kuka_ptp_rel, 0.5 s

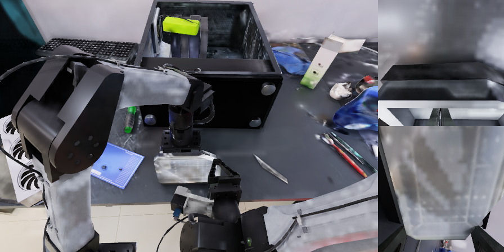R joints 88 72 13 -6 75 -25, 170 -69 85, 97 7 -24, 24 0 97, 80. L joints -39 112 77 -63 5 -37, 240 18 35, -17 2 -99, -3 -100 -1, 4. Camera -67 10 564, 63 -3 -77, -3 -100 1

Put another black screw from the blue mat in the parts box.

R: GRIP(69.9)
L: PTP_REL {A1 -0.08, A2 -0.02, A3 -0.09, A4 0.10, A5 0.00, A6 -0.06}
L: GRIP(0.0)
